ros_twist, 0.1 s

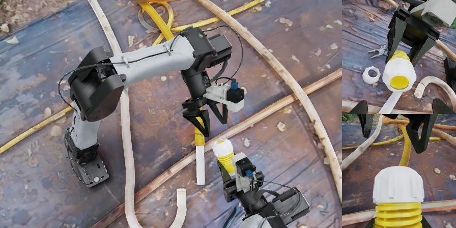R 340 -26 141, 3 94 -35, 100 -3 -1, 42. L 344 62 191, -4 -88 -47, -86 -21 46, 69. Camera 150 -75 1003, 13 25 -96, 89 -45 0

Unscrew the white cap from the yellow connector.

right_twist: {linear: {x: 0.000, y: 0.000, z: 0.000}, angular: {x: 0.00, y: 0.00, z: 0.00}}
right_gripper: {position: 0.000}
left_twist: {linear: {x: 0.004, y: -0.056, z: -0.041}, angular: {x: 0.00, y: -0.05, z: 0.05}}
left_gripper: {position: 0.070}
